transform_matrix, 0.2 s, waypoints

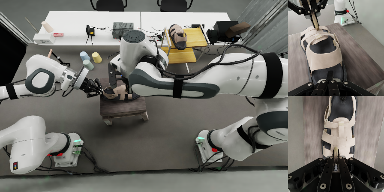R 274 66 344, -3 15 -99, 99 17 -1, 5. L 270 215 304, -20 -76 -62, -96 27 -2, 1. Camera -22 -8 932, 40 -3 -92, -2 -100 2
right matrix: -0.163 0.986 -0.034 0.274 0.974 0.167 0.152 0.066 0.155 -0.008 -0.988 0.344; gripper: 0.005
left matrix: -0.188 -0.961 -0.202 0.270 -0.587 0.275 -0.761 0.215 0.787 -0.024 -0.616 0.304; gripper: 0.001

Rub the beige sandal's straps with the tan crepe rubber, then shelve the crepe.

right matrix: -0.160 0.987 -0.028 0.287 0.975 0.162 0.153 0.095 0.155 -0.003 -0.988 0.344; gripper: 0.000
left matrix: -0.181 -0.961 -0.208 0.271 -0.627 0.275 -0.729 0.217 0.758 -0.002 -0.652 0.274; gripper: 0.000
